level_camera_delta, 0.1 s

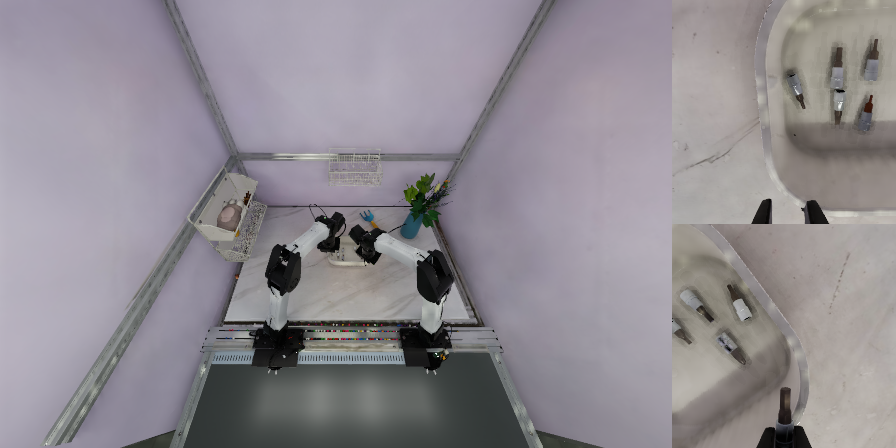R 162 822 459, 14 96 25, 79 4 -61, 10. L -32 812 492, -1 99 13, 100 2 -7, 19. Camera 919, 0 77 63, 100 0 0

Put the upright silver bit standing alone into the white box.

R467489519492469502490 L473484492505507497499
